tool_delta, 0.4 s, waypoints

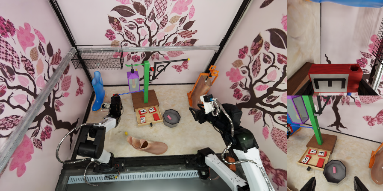R 295 550 365, -39 39 83, 91 0 42, 55. L -210 725 569, -17 27 95, -9 -96 26, 65. Camera 911, 0 77 64, 100 0 0

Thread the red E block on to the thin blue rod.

R500500500500500500499 L490500500500502499459
